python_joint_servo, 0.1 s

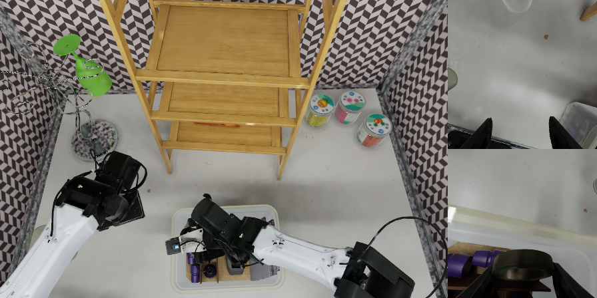R joints 57 100 62 -15 -13 -46, 205 83 82, 12 60 -79, 94 19 29, 62. L joints -21 79 70 -72 -10 -38, 255 243 161, 19 10 -98, 32 -95 -4, 60. Camera 15 -3 941, 47 0 -88, -2 -100 -1
right.servo_j([0.998, 1.748, 1.076, -0.262, -0.224, -0.802])
right.gripper.move(0.062)
left.servo_j([-0.361, 1.381, 1.223, -1.253, -0.174, -0.665])
left.gripper.move(0.060)

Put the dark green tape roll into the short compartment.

right.servo_j([0.998, 1.749, 1.076, -0.260, -0.225, -0.804])
right.gripper.move(0.061)
